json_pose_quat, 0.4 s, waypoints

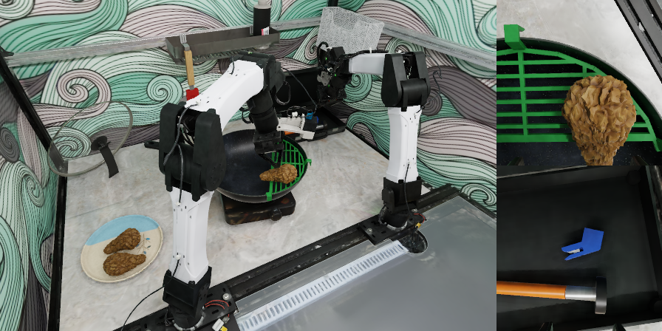R 496 -407 136, 49 -11 -86, -21 -98 1, 36. L 196 -15 223, -13 -28 -95, -85 53 -4, 66. Camera -291 292 665, 70 -32 -64, -42 -91 -1
{"right": {"position": [0.496, -0.407, 0.136], "rotation": [0.030, 0.960, -0.099, 0.258], "gripper": 0.036}, "left": {"position": [0.196, -0.015, 0.223], "rotation": [0.129, 0.477, -0.864, 0.093], "gripper": 0.066}}

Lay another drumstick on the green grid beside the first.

{"right": {"position": [0.497, -0.407, 0.137], "gripper": 0.037}, "left": {"position": [0.222, 0.078, 0.211], "rotation": [0.080, 0.693, -0.716, 0.027], "gripper": 0.065}}
